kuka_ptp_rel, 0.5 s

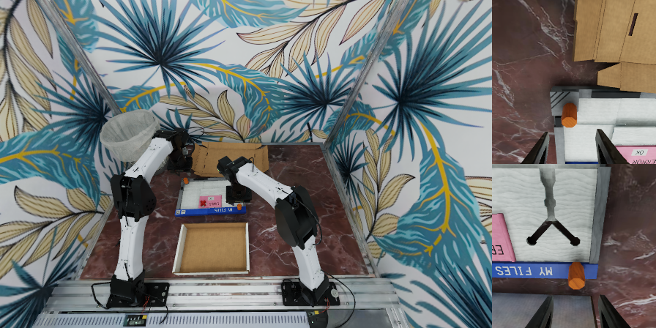R joints 39 122 105 -73 1 36, 320 -45 81, 0 0 -100, 5 -100 0, 44. L joints -11 137 134 -83 0 -14, 470 220 85, 5 0 -100, 5 -100 0, 45. Camera -38 -64 798, 62 -1 -78, -1 -100 1

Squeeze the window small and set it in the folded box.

R: PTP_REL {A1 0.00, A2 0.05, A3 0.00, A4 0.00, A5 0.00, A6 0.00}
R: GRIP(43.5)
L: PTP_REL {A1 0.02, A2 -0.06, A3 -0.55, A4 0.39, A5 0.05, A6 -0.17}
L: GRIP(44.0)
